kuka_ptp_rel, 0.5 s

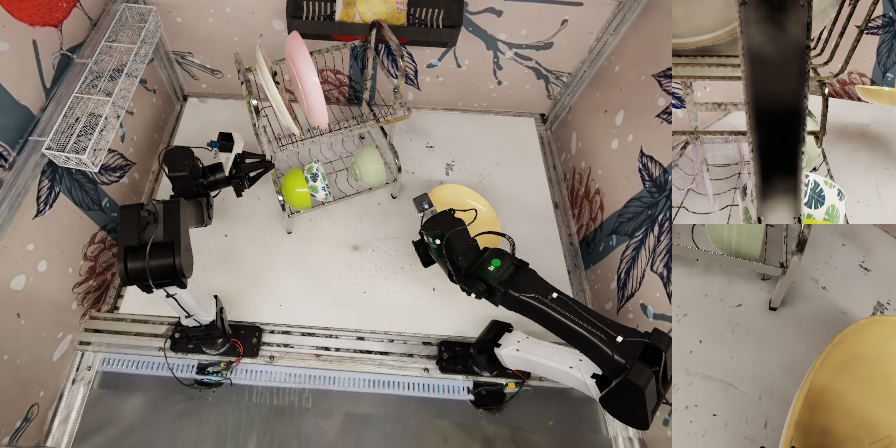R joints 49 54 39 -30 28 2, 241 -151 171, 76 17 -63, 43 -86 29, 6. L joints 12 93 37 60 78 -3, 357 215 215, 41 -91 -1, -91 -41 1, 18. Camera -176 32 951, 47 2 -88, 7 -100 1

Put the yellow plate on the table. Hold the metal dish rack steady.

R: PTP_REL {A1 3.77, A2 8.88, A3 -6.96, A4 5.92, A5 8.58, A6 4.05}
R: GRIP(0.0)
L: GRIP(0.0)
